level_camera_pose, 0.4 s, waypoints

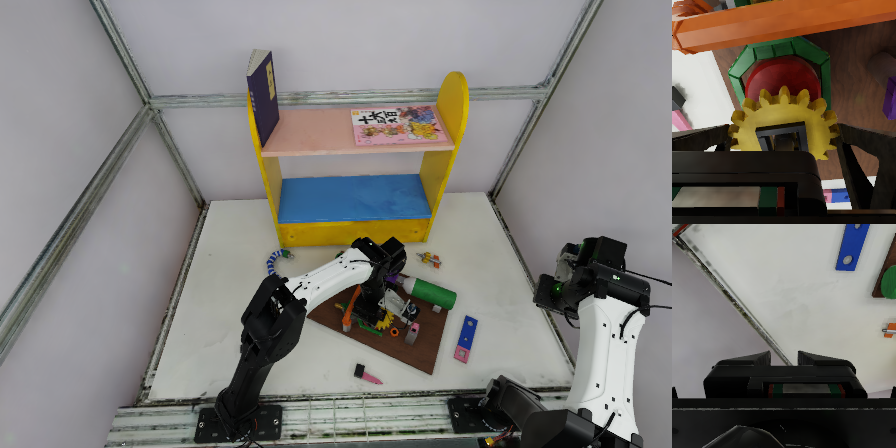R 476 658 322, 22 91 36, -89 3 46, 26. L 101 784 350, 21 97 -15, 57 1 82, 76. Camera 877, -1 76 65, 100 2 0
R619664330522591536411503546026 L525696338521597485557501582076

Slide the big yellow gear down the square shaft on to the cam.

R619664330522591536411503546027 L525697337521597486557500582064
